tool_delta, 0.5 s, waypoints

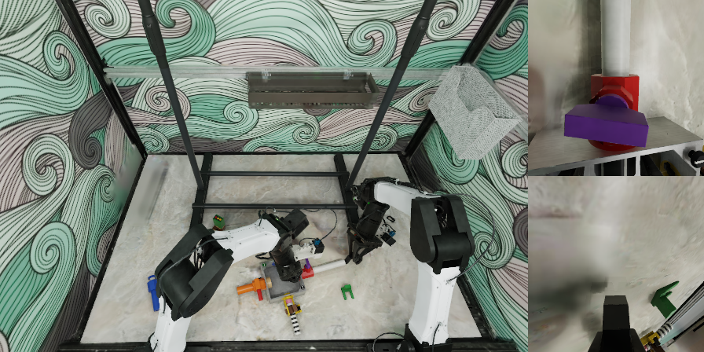R 294 804 327, -25 82 -51, 22 -47 -86, 14. L 94 810 274, 33 93 -18, 25 -27 -93, 40. Camera 844, 1 78 63, 100 -1 0

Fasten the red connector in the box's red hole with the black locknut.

R500500500500500500486 L493502504496498500499
